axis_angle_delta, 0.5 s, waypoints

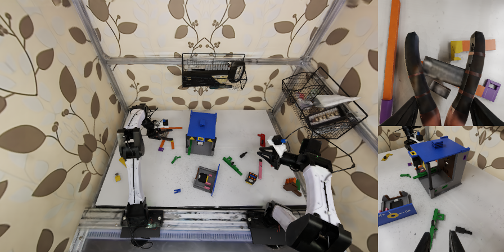R 246 -262 240, 57 70 -43, 77 -64 -1, 20. L 477 278 55, 2 -43 -90, -99 -12 4, 64. Camera -127 70 889, 63 1 -78, 1 -100 -1

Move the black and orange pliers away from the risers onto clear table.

right rotation: 0.59 -0.59 0.55 0.1; gripper: 2.0
left position: 2.1 5.3 3.7; rotation: 0.25 0.08 0.96 28.1; gripper: 2.3
